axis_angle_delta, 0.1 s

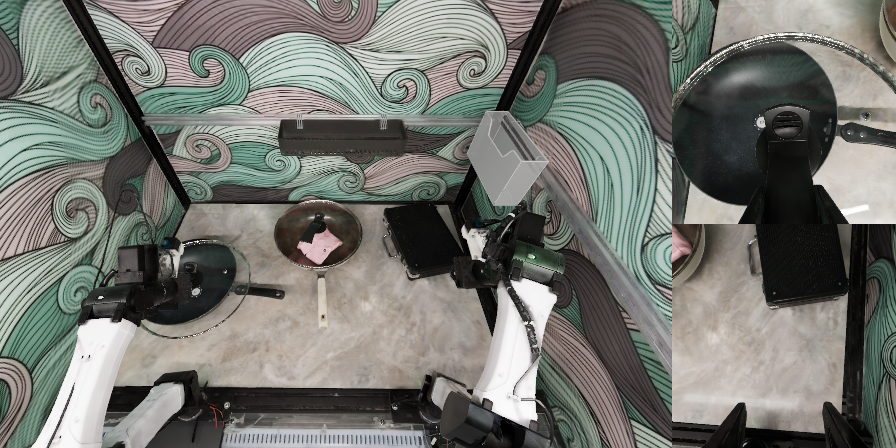R 229 -366 296, 49 4 -87, 7 -100 0, 54. L 236 331 227, 60 9 -79, 3 -100 -9, 31. Camera -128 -71 880, 65 1 -76, 1 -100 -1

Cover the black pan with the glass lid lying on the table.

right position: 0.0 0.0 0.0; rotation: -0.84 0.52 -0.15 0.1; gripper: 5.4
left position: 3.3 1.5 -2.0; rotation: -0.66 -0.21 -0.72 5.7; gripper: 0.0
